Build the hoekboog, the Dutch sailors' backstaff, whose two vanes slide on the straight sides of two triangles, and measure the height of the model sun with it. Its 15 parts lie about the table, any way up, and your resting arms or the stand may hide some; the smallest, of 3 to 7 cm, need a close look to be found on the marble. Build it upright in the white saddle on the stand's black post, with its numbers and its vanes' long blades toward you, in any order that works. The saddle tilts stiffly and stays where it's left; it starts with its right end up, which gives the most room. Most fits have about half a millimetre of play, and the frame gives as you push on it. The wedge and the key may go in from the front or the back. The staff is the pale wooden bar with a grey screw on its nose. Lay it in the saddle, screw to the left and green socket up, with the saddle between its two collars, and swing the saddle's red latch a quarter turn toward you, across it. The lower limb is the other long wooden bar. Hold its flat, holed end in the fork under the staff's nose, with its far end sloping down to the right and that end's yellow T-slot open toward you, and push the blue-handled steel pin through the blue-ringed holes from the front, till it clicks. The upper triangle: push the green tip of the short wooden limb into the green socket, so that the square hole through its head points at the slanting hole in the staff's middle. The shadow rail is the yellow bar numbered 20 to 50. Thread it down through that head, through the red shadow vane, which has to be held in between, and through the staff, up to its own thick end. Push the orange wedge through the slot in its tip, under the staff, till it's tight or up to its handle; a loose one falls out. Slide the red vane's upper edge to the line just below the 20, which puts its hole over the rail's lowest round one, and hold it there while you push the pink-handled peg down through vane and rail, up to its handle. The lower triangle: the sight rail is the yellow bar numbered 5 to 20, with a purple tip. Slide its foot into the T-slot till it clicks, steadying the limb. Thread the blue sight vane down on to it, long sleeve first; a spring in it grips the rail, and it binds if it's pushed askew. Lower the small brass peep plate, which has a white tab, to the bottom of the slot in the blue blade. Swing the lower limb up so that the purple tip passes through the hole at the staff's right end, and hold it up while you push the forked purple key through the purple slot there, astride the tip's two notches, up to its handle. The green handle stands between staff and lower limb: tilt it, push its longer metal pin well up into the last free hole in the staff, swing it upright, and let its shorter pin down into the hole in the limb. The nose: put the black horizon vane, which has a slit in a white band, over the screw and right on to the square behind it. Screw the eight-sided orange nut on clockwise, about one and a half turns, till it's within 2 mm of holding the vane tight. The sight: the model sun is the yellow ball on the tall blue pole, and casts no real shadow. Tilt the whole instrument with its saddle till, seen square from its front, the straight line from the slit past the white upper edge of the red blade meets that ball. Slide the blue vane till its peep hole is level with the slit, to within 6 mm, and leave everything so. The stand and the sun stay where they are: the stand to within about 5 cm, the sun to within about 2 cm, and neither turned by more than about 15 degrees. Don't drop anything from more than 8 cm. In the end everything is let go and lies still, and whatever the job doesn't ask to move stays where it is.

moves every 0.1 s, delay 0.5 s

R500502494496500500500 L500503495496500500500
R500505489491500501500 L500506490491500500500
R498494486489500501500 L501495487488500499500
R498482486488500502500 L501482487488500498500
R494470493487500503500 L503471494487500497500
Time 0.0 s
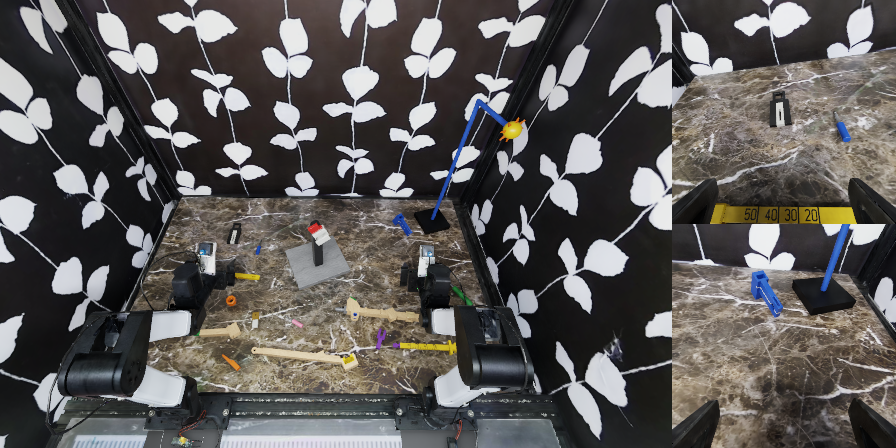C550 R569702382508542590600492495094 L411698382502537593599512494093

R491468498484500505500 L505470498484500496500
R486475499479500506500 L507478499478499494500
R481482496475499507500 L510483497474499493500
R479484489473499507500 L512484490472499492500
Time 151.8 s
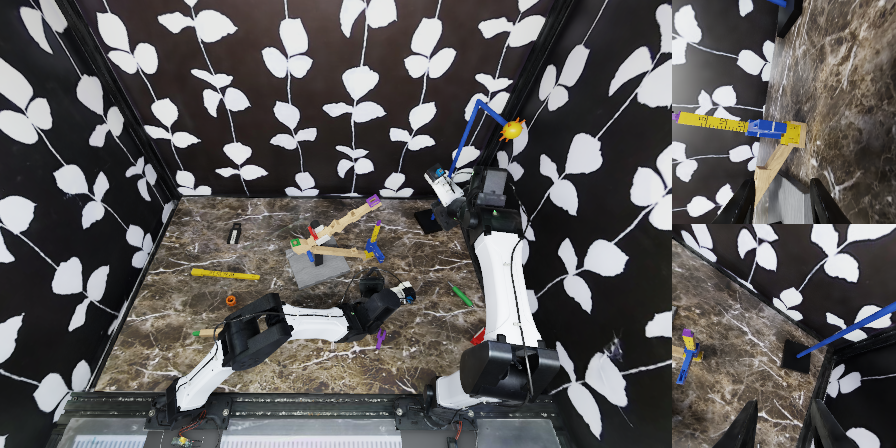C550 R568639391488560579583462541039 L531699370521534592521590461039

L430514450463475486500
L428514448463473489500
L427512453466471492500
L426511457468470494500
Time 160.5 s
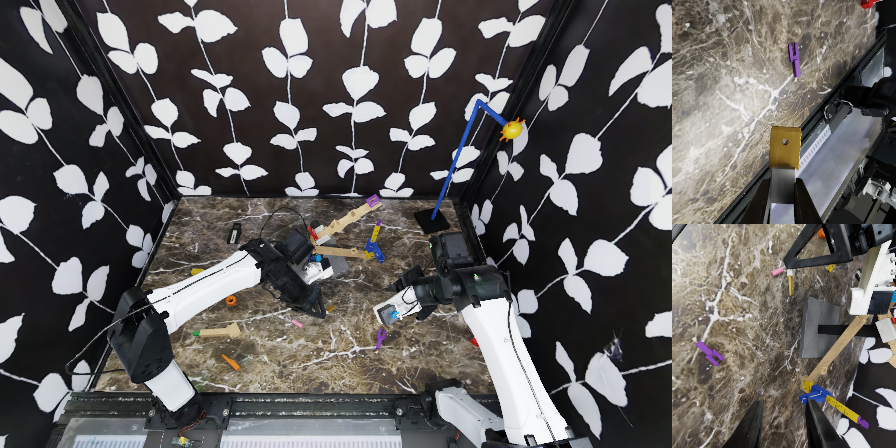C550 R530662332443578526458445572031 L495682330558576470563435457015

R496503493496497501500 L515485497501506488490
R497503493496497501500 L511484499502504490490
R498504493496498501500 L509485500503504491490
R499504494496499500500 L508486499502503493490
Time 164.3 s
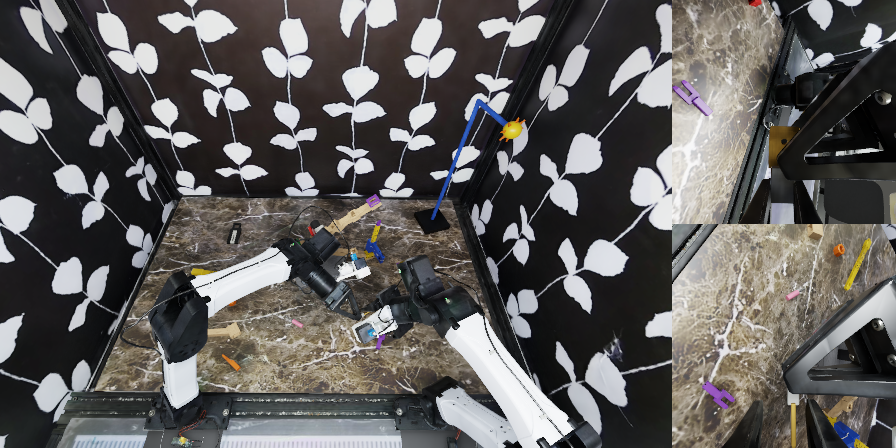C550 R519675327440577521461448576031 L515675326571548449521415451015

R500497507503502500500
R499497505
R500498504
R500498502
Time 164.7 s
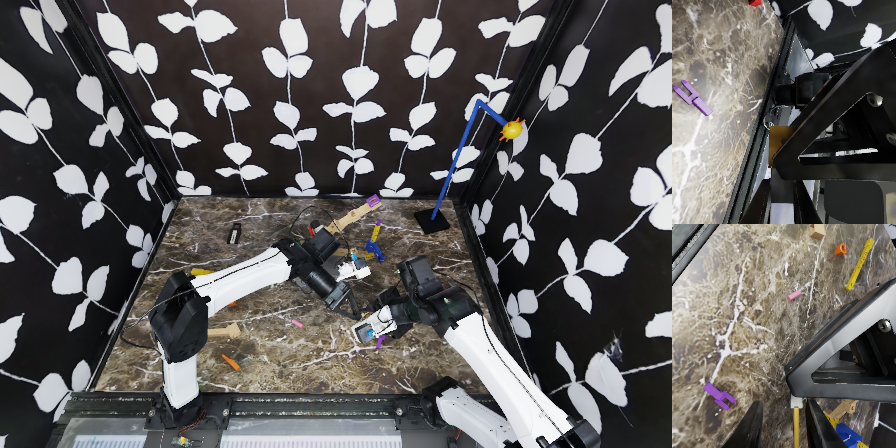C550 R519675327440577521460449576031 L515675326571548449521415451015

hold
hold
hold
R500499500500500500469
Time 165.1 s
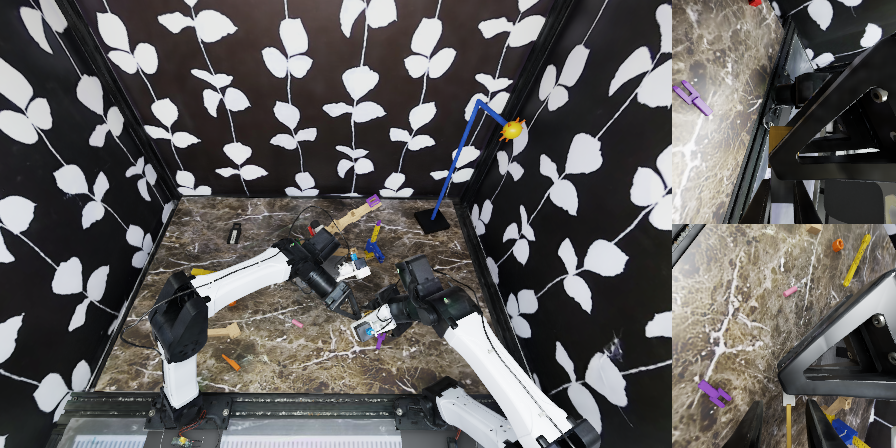C550 R519675329441577523461447576031 L515675326571548449521415451015

R500499500500500500469
R500499500500500500490
hold
hold
hold
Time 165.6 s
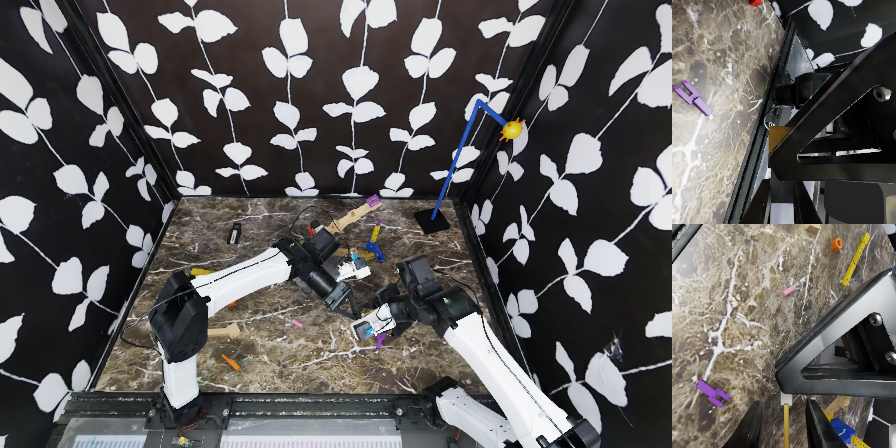C550 R519675329441577524461447576021 L515675326571548449521415451015

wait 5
L499500500
L499499500500500500520
L499500500500500500520
L500500499500500500516
L500499499
R499499502
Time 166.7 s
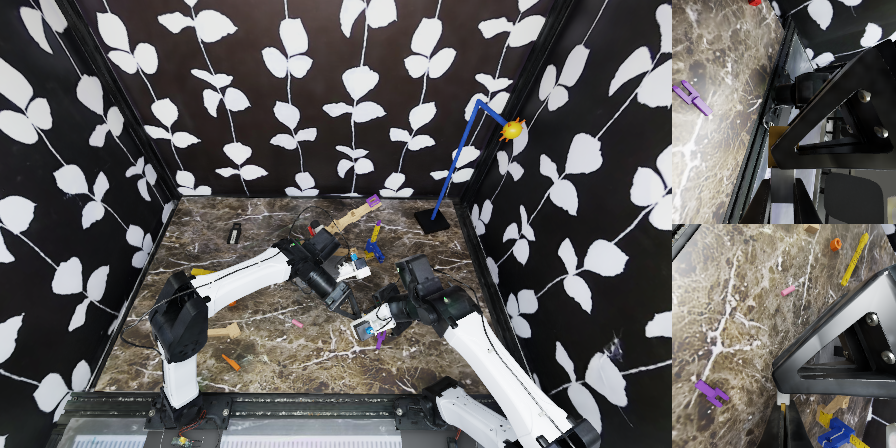C550 R519675329441577524461447575003 L515675326571548449521415451015

R499499502
R499499502
hold
hold
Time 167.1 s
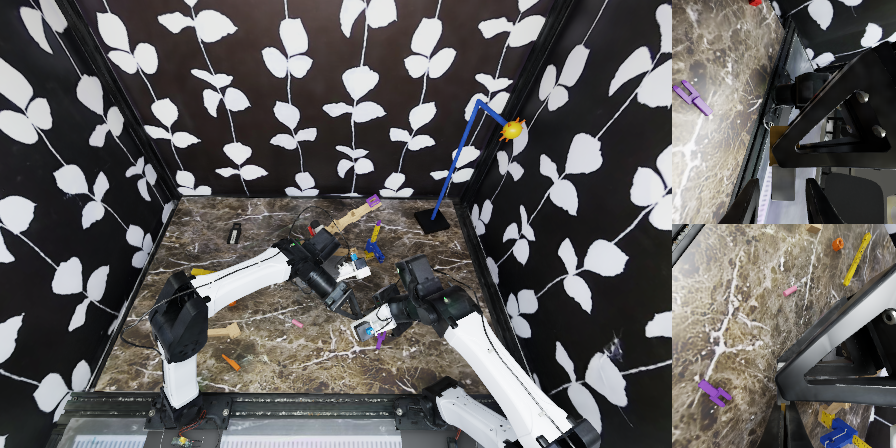C550 R519675329441578523461448576003 L515675326571548449521415451033

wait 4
L496498502
L493496504
L488492507
L485489511
L484488511
L485490508
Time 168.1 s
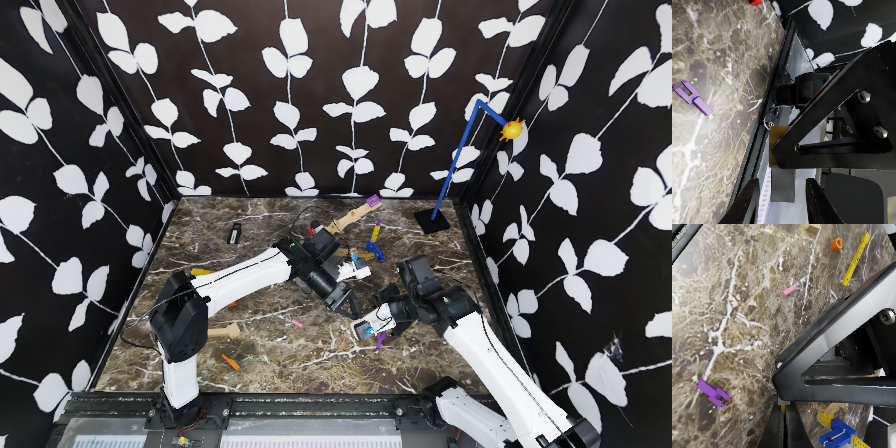C550 R519675329441577524461447576003 L515675326571548449521415451033

L488493503
L490494502
L491495502
L491495503
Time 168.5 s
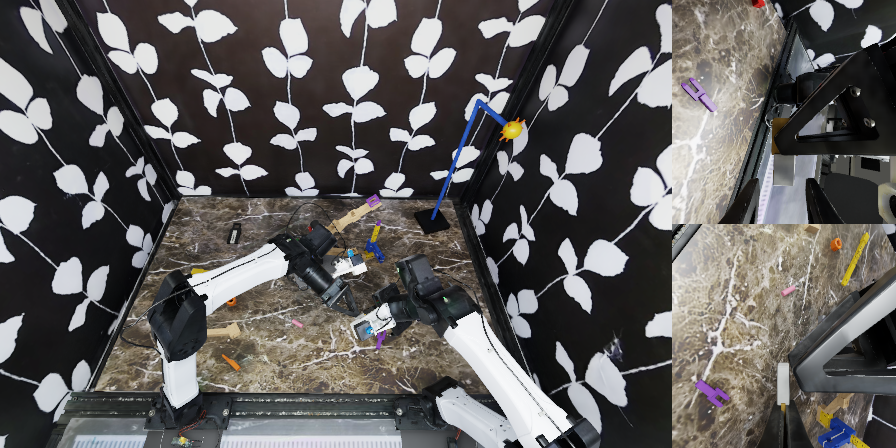C550 R519675329441577524461447576003 L512673328571548450523416451033

L492495504
L492496503
L495497501498502498500
L497500500498502499500
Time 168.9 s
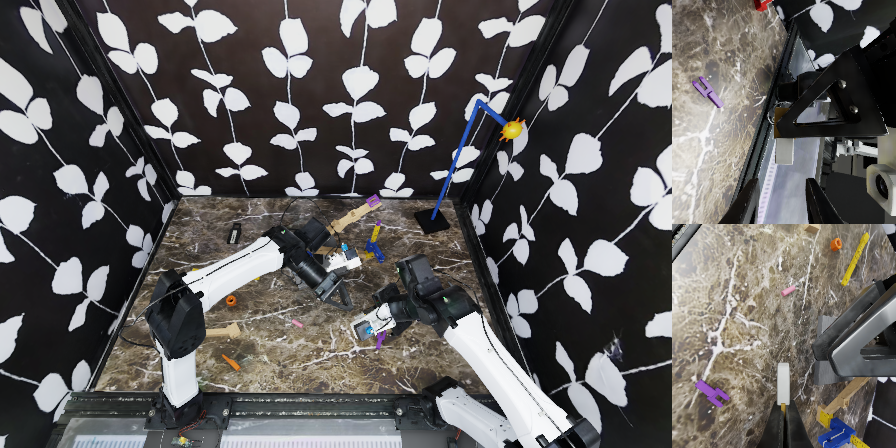C550 R519675329441577524461447576003 L509671330571549450523416450033

L499501499497501499500
L500501500497501499500
L500502500497501498500
L500502500497501498500
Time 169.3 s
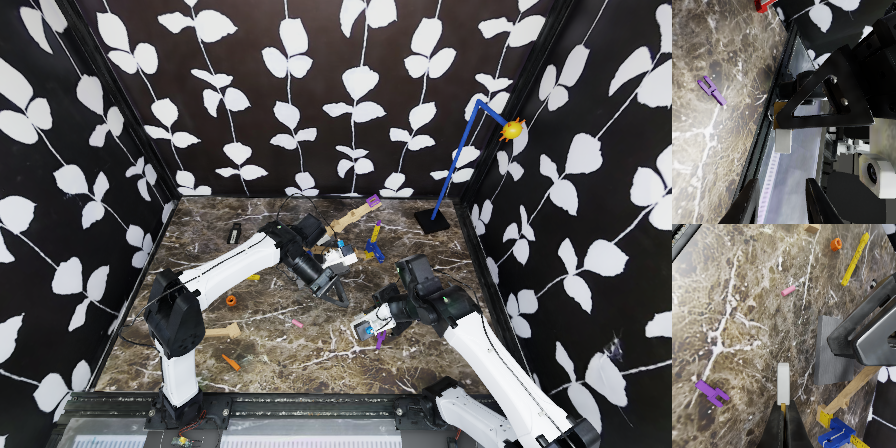C550 R519675329441577524461447576003 L507669332571550451523417449033

hold
hold
hold
hold
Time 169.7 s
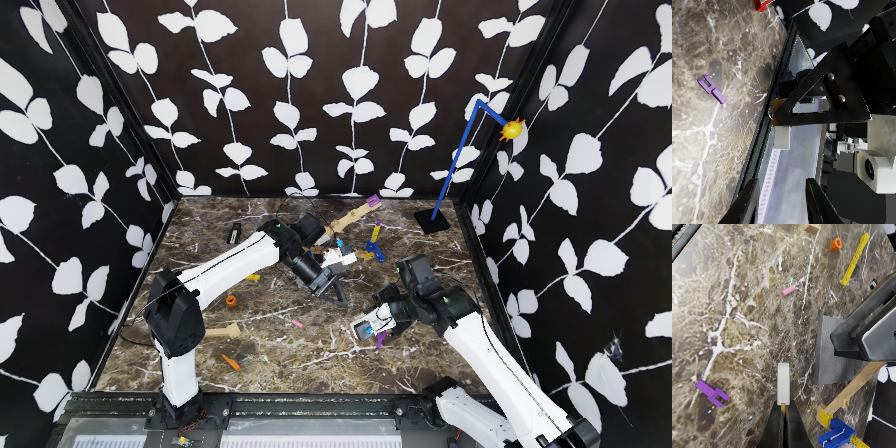C550 R519675329441577524461447576003 L506669332571550450523417449033

hold
R503501503499506502498
R506502507498513504498
R514506511496524506498
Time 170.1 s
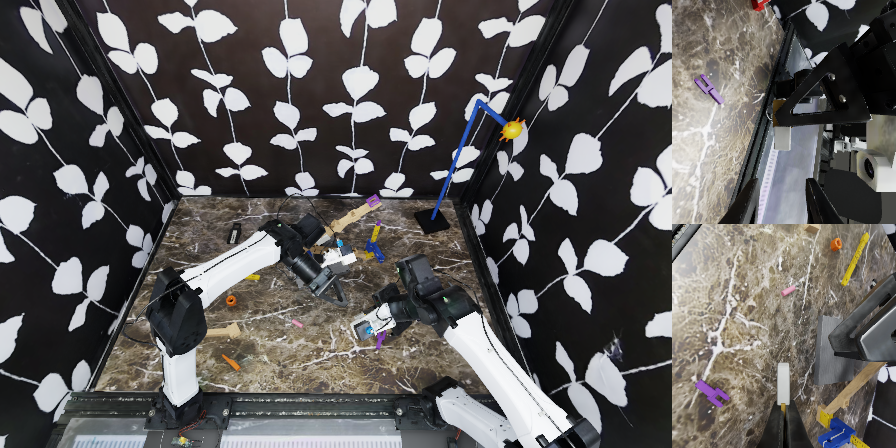C550 R519675329441577524461447576003 L506669332571548449521416451033

R522512513494532508498
R530517514492539509498
R534519516491543510498
R536519517491544511498
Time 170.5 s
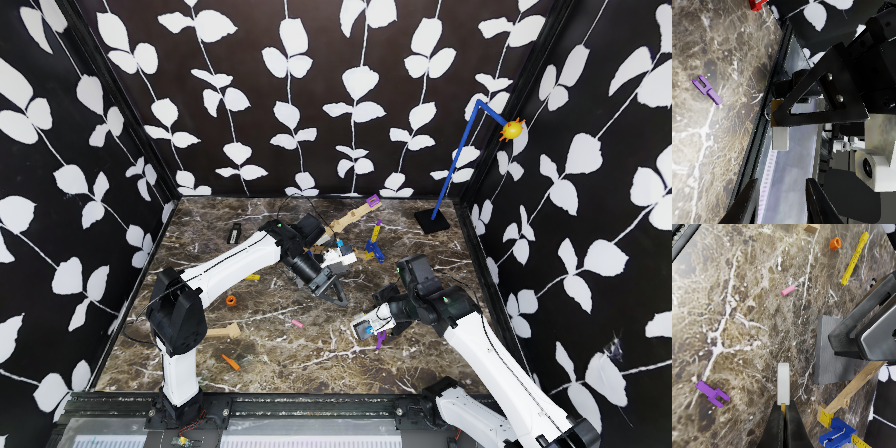C550 R519674330441577525463447577003 L506669332572547448520415451033

R537520517491545511499
R537520516492545511498
R537519515493545511498
R538519516494546511498
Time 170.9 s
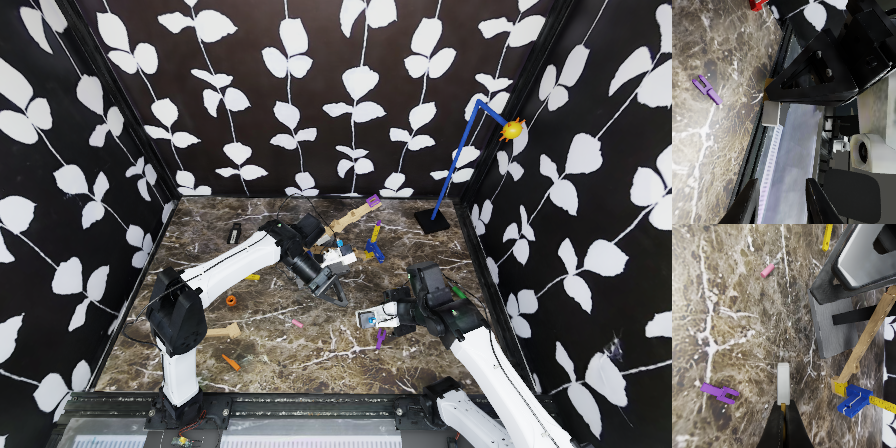C550 R526677333445574538493450586003 L506669332572547448520415451033

R539518516494546511498
R539518516495546511499
R539517515495546511498
R539517515496546511498
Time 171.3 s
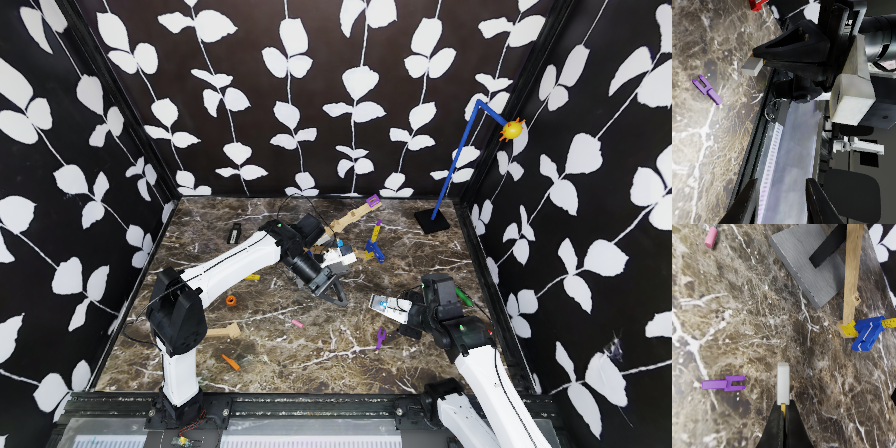C550 R537683337458573553536460584003 L506669332572547448520415451033

R540517515496546511499
R540518514496546511498
R540518513496546510498
R539518512497546510498
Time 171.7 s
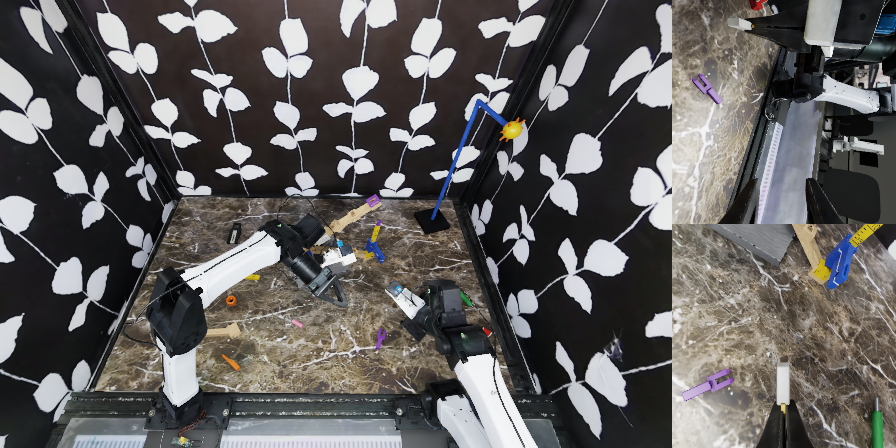C550 R548688341476574562573471562003 L506669332571547448521415451033

R539518512497546510498
R539518511497546510498
R539516511497545509499
R538512514498544508499
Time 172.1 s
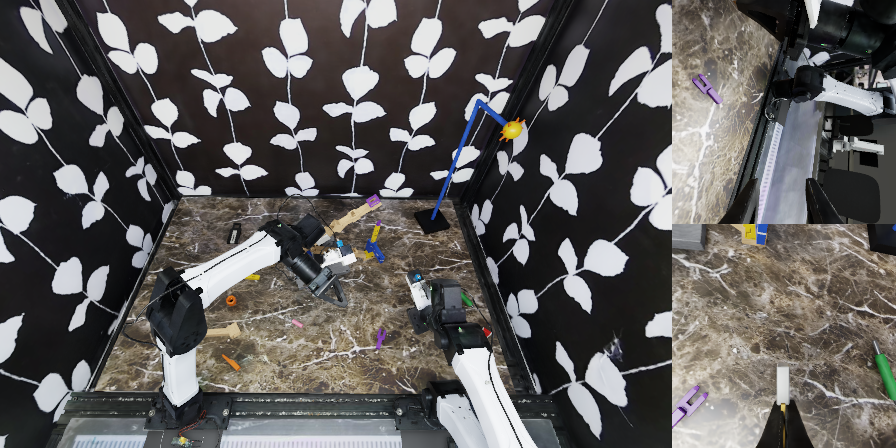C550 R559694344496578563595484526003 L506669332571547448521415451033

R538507517500543507498
R534508519501536505498
R530512517502530504498
R521517512502519501498
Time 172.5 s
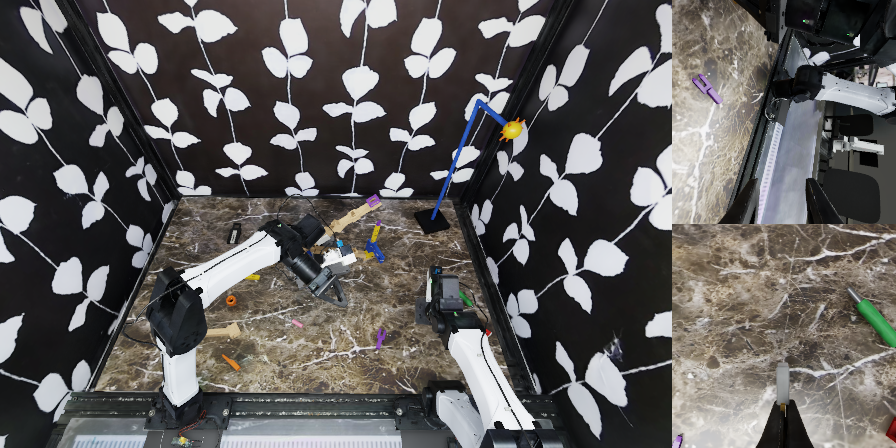C550 R570702346513585552599495484003 L506669332571547448521415451033

R515520509502511499498
R510517503501506498499
R507518496499503497498
R506514493498502497499
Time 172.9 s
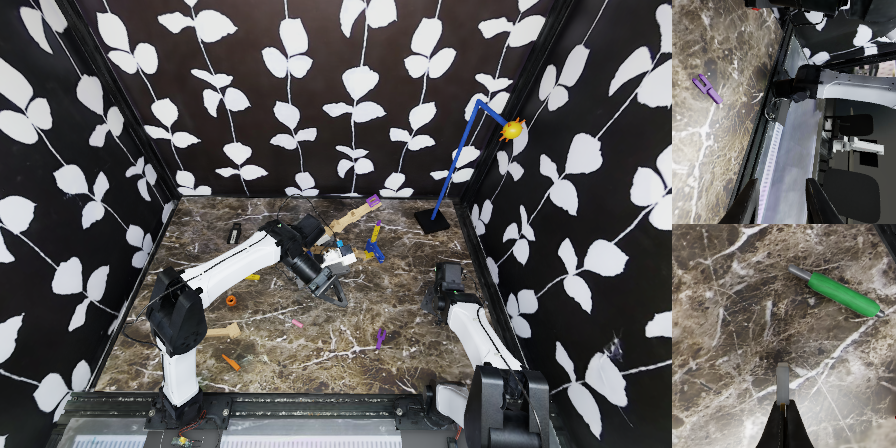C550 R580708350523590538585501447003 L506669332571547448521415451033

R506509494498502497499
R506505495499502497498
R506504495499502497498
R506504495499501497499
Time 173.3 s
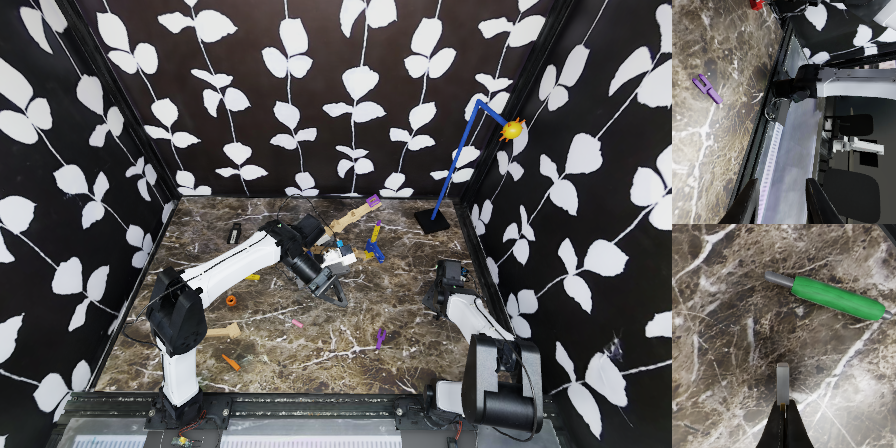C550 R583713352524590536578503438003 L506669332571547448521415451033

R506504495499501497498
R505504495498501497498
R504503496
R502501498
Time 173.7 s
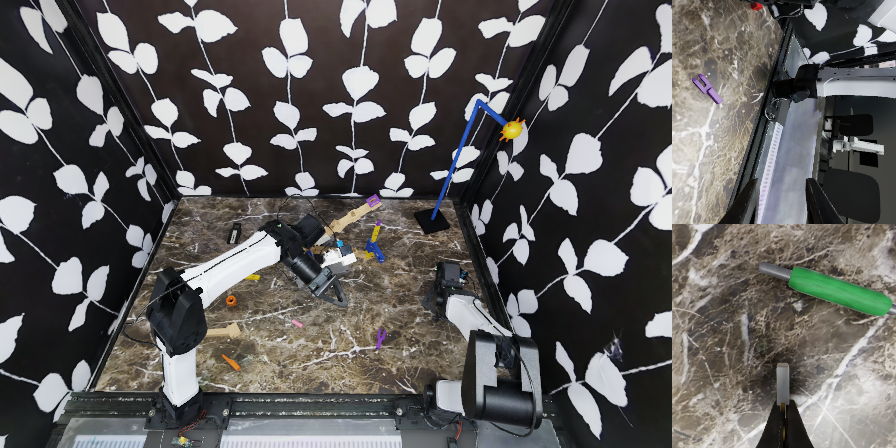C550 R583715352524590535578503437003 L506669332571547448521415451033

R501501499
hold
hold
hold
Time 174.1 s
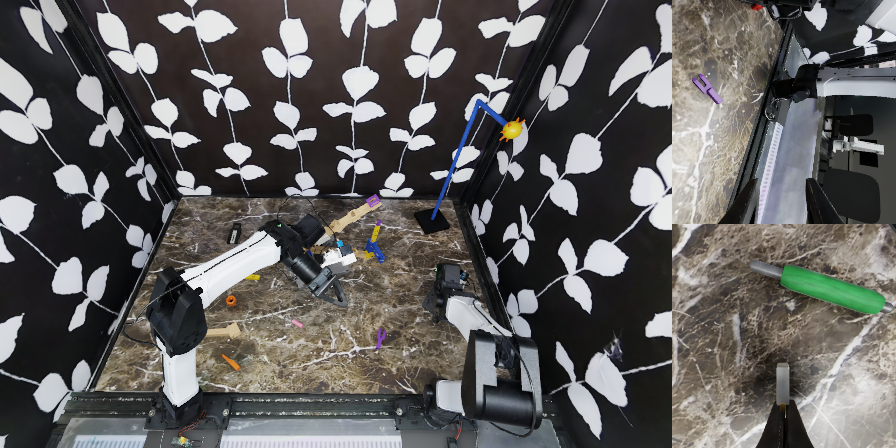C550 R584716351526590534577502436003 L506669332571547448521415451033

R499502500
R500504500
R500506500
R499506500
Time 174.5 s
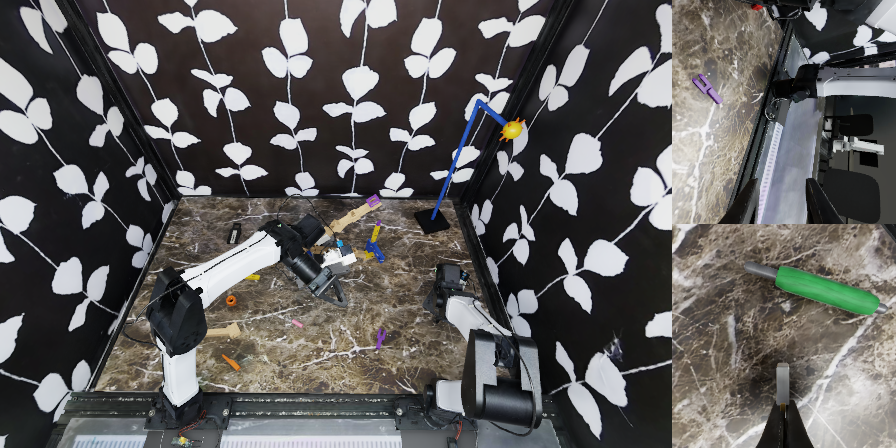C550 R584716351528590534577500436003 L506669332571547448521415451033

R499506501
R500505502
R499505500
R498505498
R498505497
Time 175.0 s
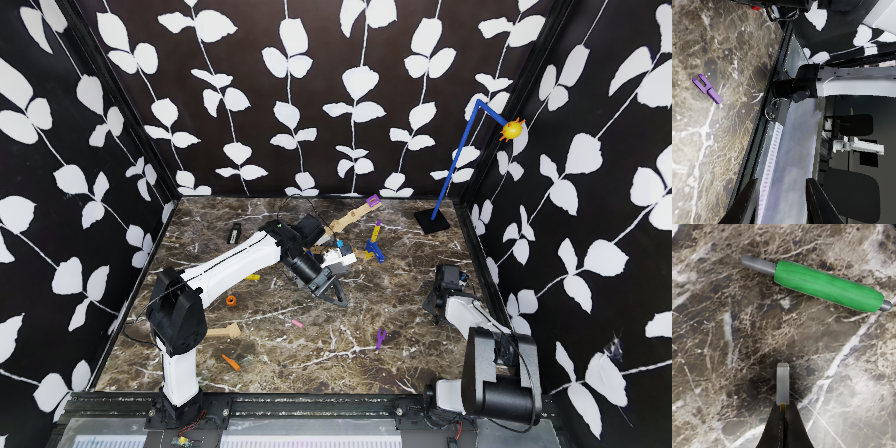C550 R584718350527590533577500436003 L506669332571547448521415451033

R497505496
R497505496
R497505496
R498505495
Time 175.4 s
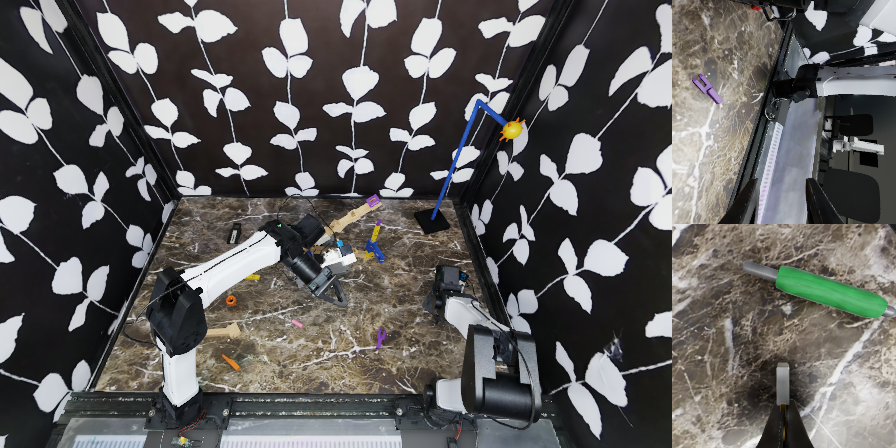C550 R585718352528589535577500436003 L506669332571547448521415451033

R500500500500500500498
hold
hold
hold
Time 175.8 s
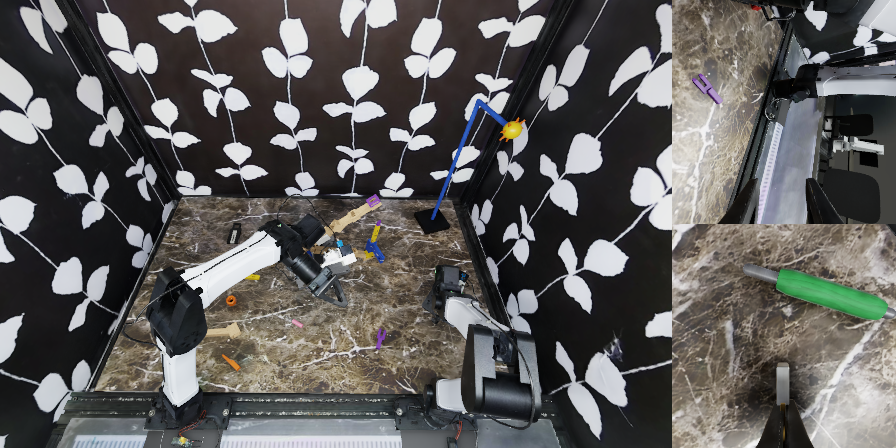C550 R585718352529589535577501436003 L506669332571547448521415451033

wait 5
R500500500500500500519
R500500500500500500519
R500500500500500500513
R500497502
R500498502
R500497502
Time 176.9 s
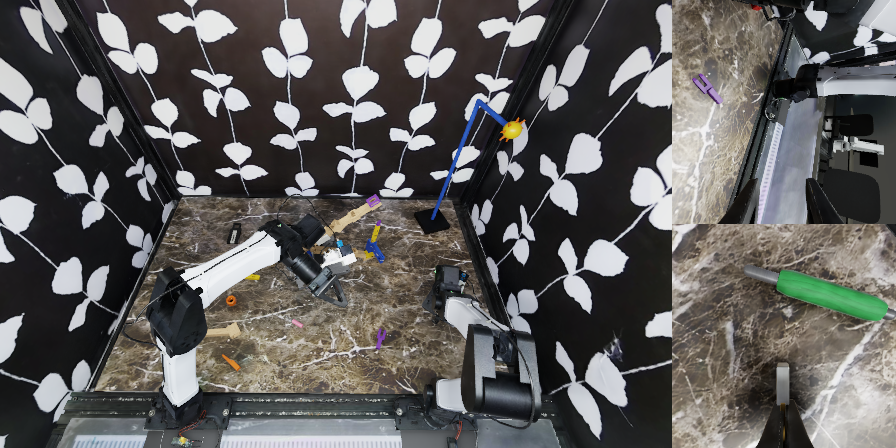C550 R585718352529589535577501436005 L506669332571547448521415451033

R500498502
R500498502
R500498502
R500497502
R500498502
R500497502
R500497502
R500497502
R500498502
R500498502
R500497502
R500498502
R500498502
R500498502
R500498502
R500498502
R500498502
R500498502
R500498502
R500498502
R500498502
R500498502
R500498502
R500498502
R500498502
R501498501
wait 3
R499500495498500500500
R497500491496500500500
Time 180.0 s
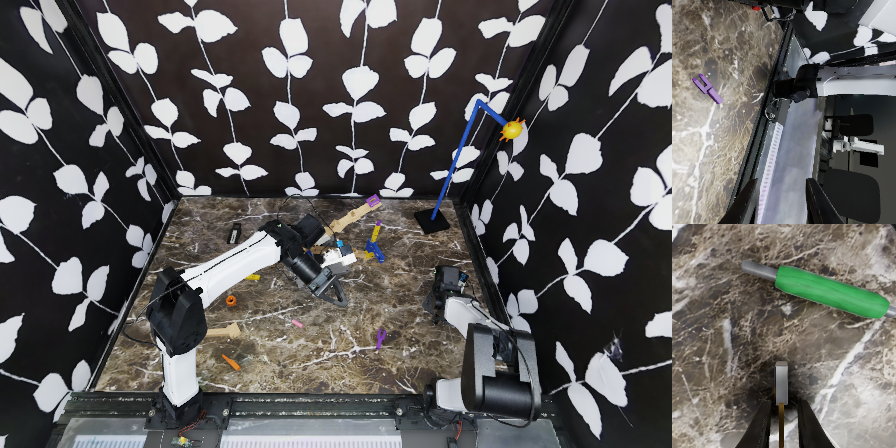C550 R585718352529589535577500436020 L506669332571547448521415451033

R494494485495500501500
R493488481494501501500
R491481481492500502505
R489479482489499504505
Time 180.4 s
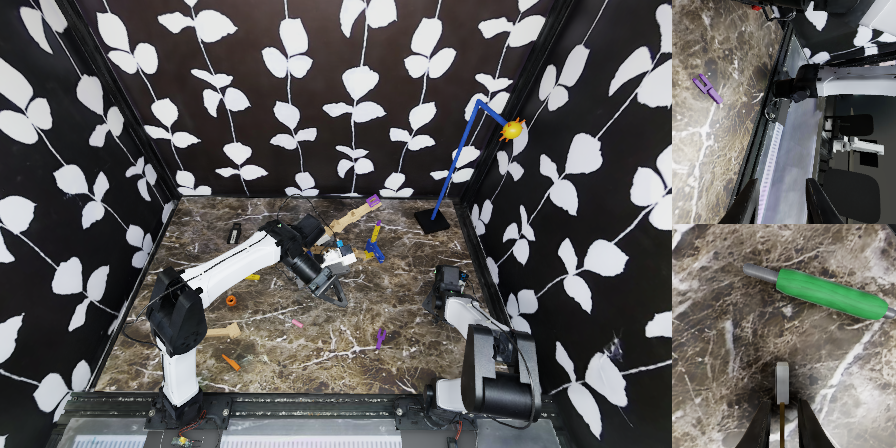C550 R585718352529589535577500436020 L506669332571547448521415451033

R492483487483498507508
R493489489479497510506
R496496492474497514500
R498501491469497516500
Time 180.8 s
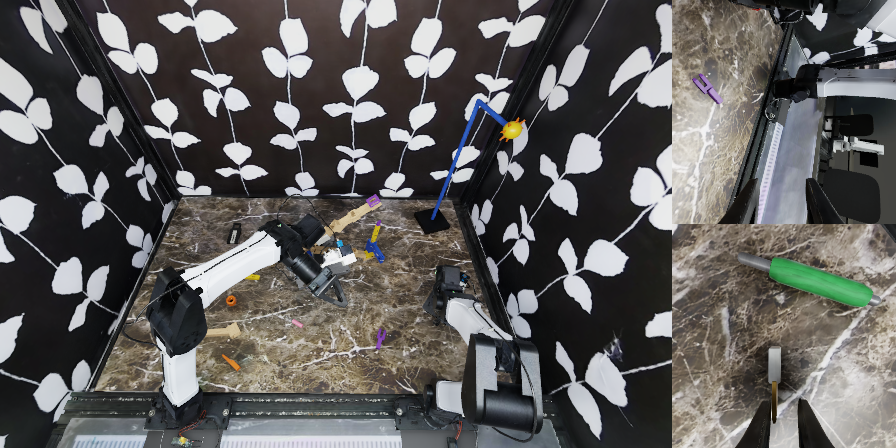C550 R584715349528590532577499436021 L506669332571547448521415451033

R500502492468497519500
R500501492468498522500
R501501492470499524500
R501501492470500525500
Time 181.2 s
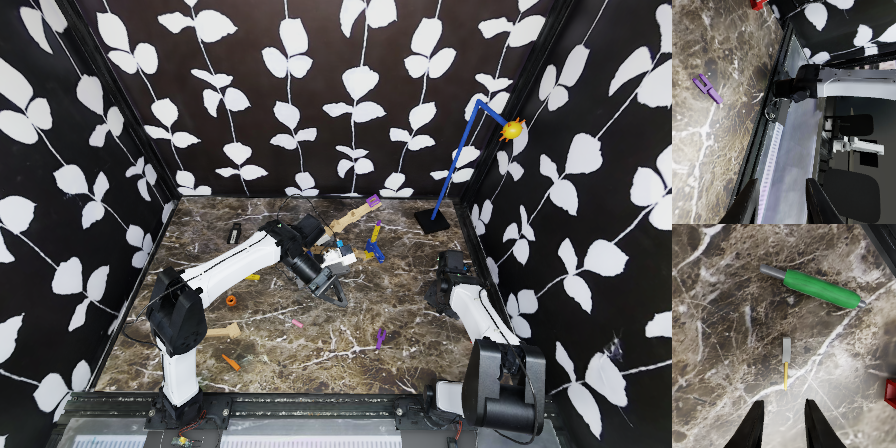C550 R582706350522594524578498438030 L506669332571547448521415451033

R502503492474501523500
R502504493477501521500
R501505493483501515500
R501506495488501511500
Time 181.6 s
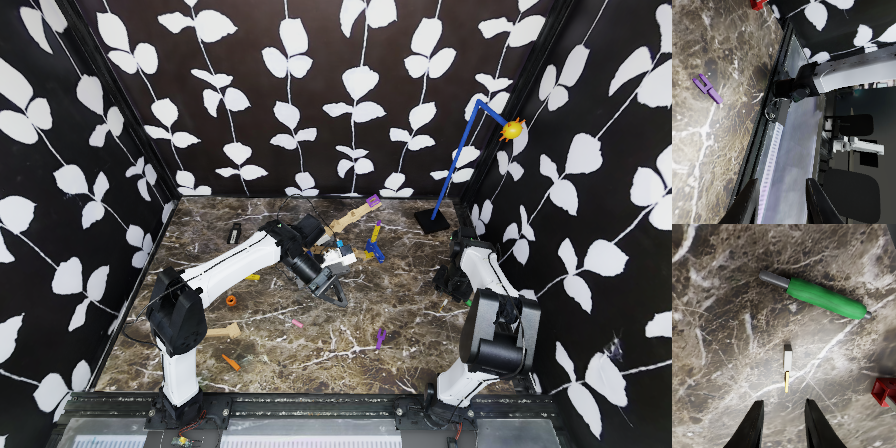C550 R586704356506600501579496439030 L506669332571547448521415451033

R497506491490501508500
R495506489492500506500
R494506488492500505500
R493506488492500505500
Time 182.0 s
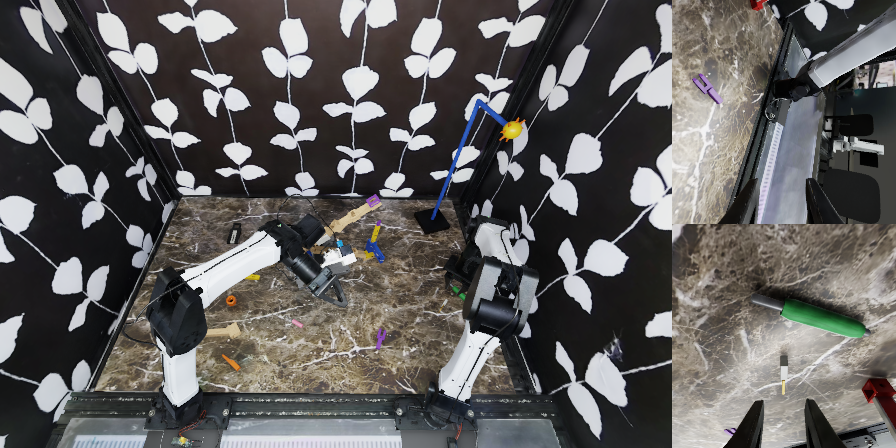C550 R591705360488598483578499437030 L506669332571547448521415451033

R494506488493500505500
R494507489493500504500
R495506491494500503500
R497505493495500502500
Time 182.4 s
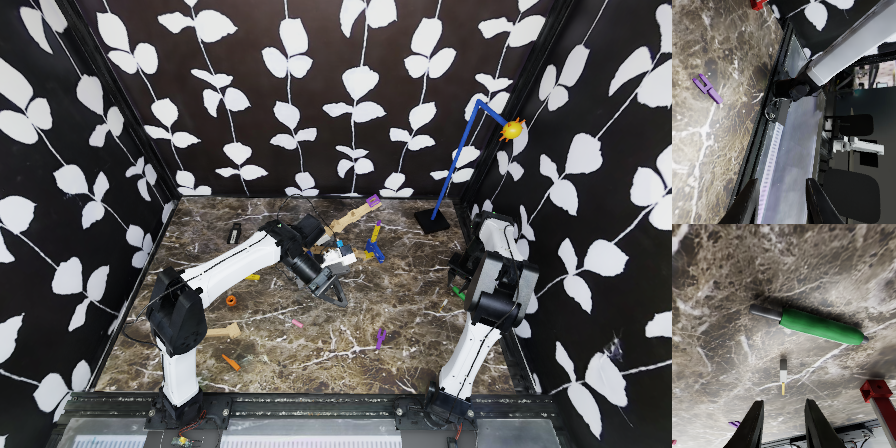C550 R592705361484597481577500437030 L506669332571547448521415451033

R498502495497500502500
R499501497
hold
hold
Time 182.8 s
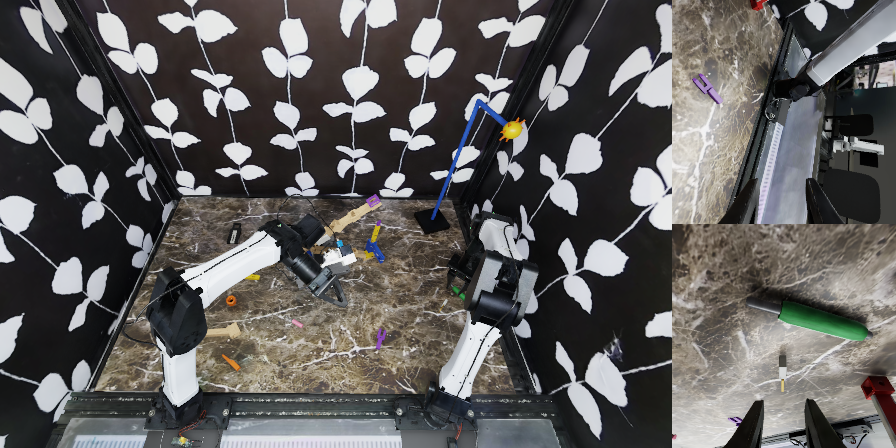C550 R591706360482596477577499437030 L506669332571547448521415451033

hold
R501506505504501498500
R502511509507501496500
R499519507510502494500
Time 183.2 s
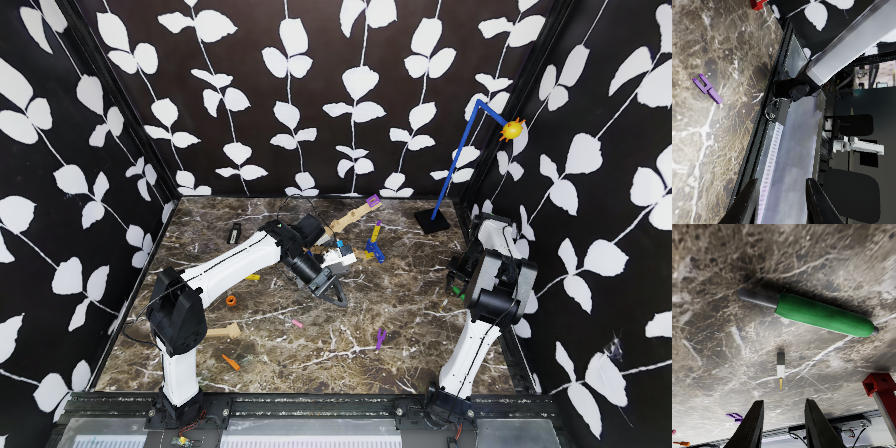C550 R591706359480595474577499437030 L506669332571547448521415451033

R497521507513502492500
R496517505513502492500
R497509509513501492500
R499506511512501493500
R501502511510501494500
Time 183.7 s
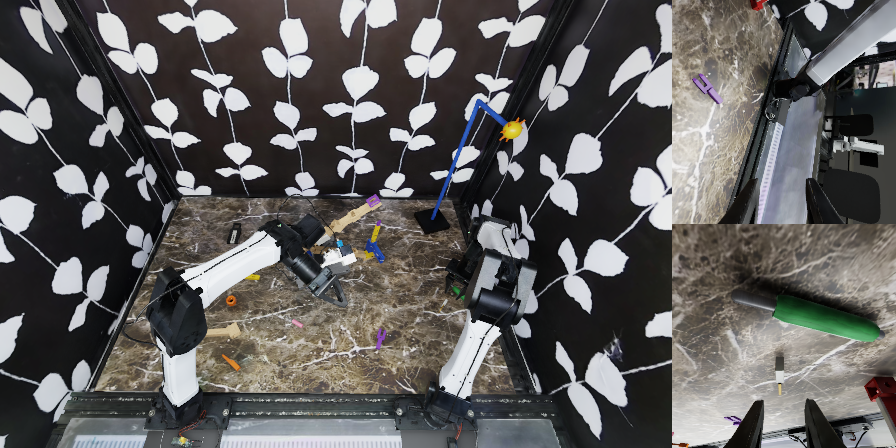C550 R590710358480594474577499437030 L506669332571547448521415451033

R501501509508501495500
R501500509507500495500
R500500506505500496500
R499500505505500496500
